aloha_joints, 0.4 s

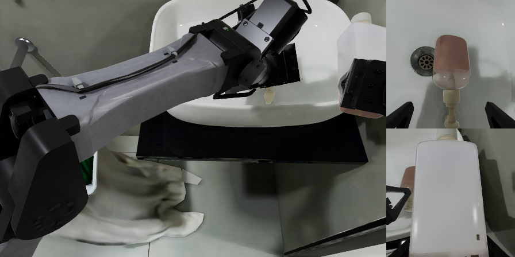R joints 14 69 60 -39 14 20, 337 -261 208, 69 -6 -72, -17 -98 -7, 69. L joints -48 134 120 -35 -10 -50, 437 -123 121, 57 -35 -75, -4 -91 40, 92. Camera 57 0 554, 49 3 -87, 3 -100 -2
[-0.830, 2.339, 2.096, -0.609, -0.176, -0.871, 1.00, 0.246, 1.202, 1.054, -0.674, 0.241, 0.350, 0.75]

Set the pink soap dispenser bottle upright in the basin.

[-0.838, 2.355, 2.116, -0.589, -0.209, -0.885, 1.00, 0.246, 1.202, 1.054, -0.672, 0.241, 0.350, 0.64]
